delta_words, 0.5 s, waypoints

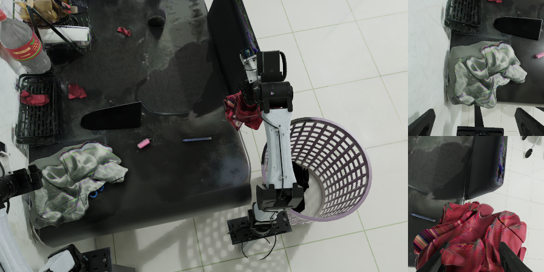R 128 925 549, -8 81 58, 92 -17 36, 60. L -540 960 278, -11 88 47, 96 -2 27, 95. Camera 1269, -3 92 39, 100 3 0

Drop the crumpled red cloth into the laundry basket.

R right 157 down 18 near 61 tipnear 4 cw 36 tipleft 6 close 40 L left 3 up 6 near 23 tipaway 3 ccw 5 tipleft 2
